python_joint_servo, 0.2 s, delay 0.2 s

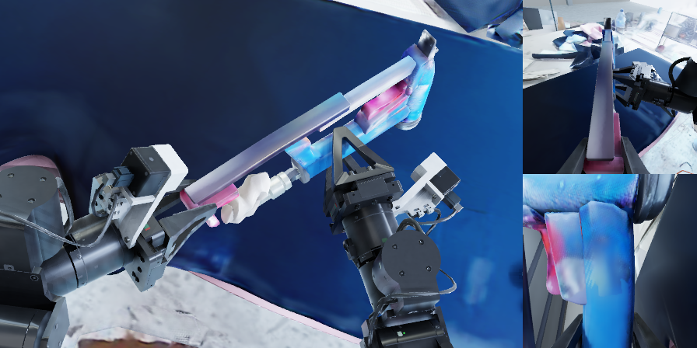R joints 38 92 57 35 -6 93, 389 97 286, 72 69 0, -5 5 -100, 42. L joints 20 46 74 -56 45 18, 227 190 376, 82 -45 -35, -46 -89 6, 29. Camera 39 19 1054, 33 17 -93, 46 -89 0
right.servo_j([0.662, 1.601, 1.003, 0.607, -0.107, 1.626])
right.gripper.move(0.042)
left.servo_j([0.353, 0.802, 1.291, -0.981, 0.789, 0.310])
left.gripper.move(0.029)

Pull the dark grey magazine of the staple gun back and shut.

right.servo_j([0.628, 1.604, 1.001, 0.635, -0.034, 1.656])
right.gripper.move(0.000)
left.servo_j([0.361, 0.753, 1.329, -1.092, 0.759, 0.309])
left.gripper.move(0.000)
